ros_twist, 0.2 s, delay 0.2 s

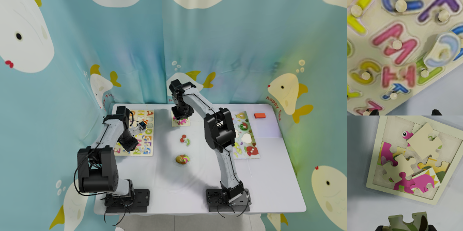R 390 -27 79, 3 2 -100, 35 -94 -1, 39. L 235 240 69, -1 0 -100, -71 -70 1, 50. Camera -115 18 930, 52 0 -85, -1 -100 0

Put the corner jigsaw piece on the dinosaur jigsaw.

right_twist: {linear: {x: 0.006, y: -0.001, z: -0.059}, angular: {x: -0.03, y: 0.03, z: -0.03}}
right_gripper: {position: 0.033}
left_twist: {linear: {x: 0.000, y: 0.000, z: 0.000}, angular: {x: 0.00, y: 0.00, z: 0.00}}
left_gripper: {position: 0.049}
